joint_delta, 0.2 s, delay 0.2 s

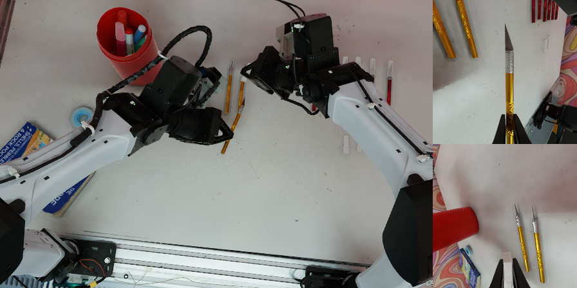R joints 23 116 81 -21 -29 49, 424 -35 80, 26 64 -72, -18 -70 -69, 9. L joints -34 102 62 -19 37 -37, 285 -3 81, 1 -73 -69, -13 -68 72, 7. Camera 140 4 746, 18 2 -98, 11 -99 0

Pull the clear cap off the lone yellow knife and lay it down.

R493500514503503490491 L500508498473498503493
